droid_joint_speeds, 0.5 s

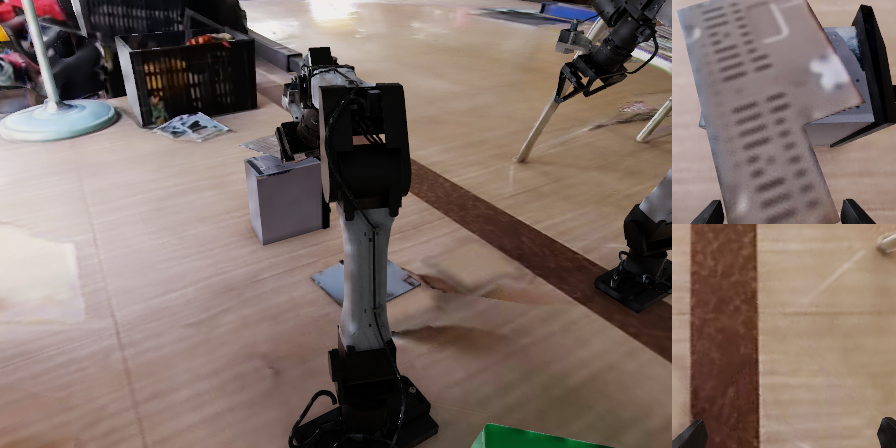R joints -12 76 98 -83 -5 -10, 276 -383 319, 49 -2 -87, -1 -100 1, 95. L joints -20 98 91 -43 -12 -13, 446 214 239, 67 -2 -74, -5 -100 -2, 65. Camera -335 581 611, 73 -43 -53, -50 -87 0

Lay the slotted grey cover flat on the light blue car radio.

[0.00, 0.00, 0.00, 0.00, 0.00, 0.00, 0.00, 0.00, 0.00, 0.00, 0.00, -0.01, -0.01, 0.74]
